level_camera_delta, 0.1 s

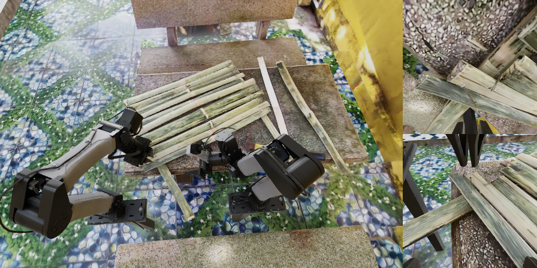R -52 801 293, -92 39 6, 6 1 100, 92. L -201 784 300, 31 95 2, 40 -15 91, 14. Camera 856, 0 89 46, 100 0 0

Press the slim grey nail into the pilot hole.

R500500500500500500500 L498507500497470493501
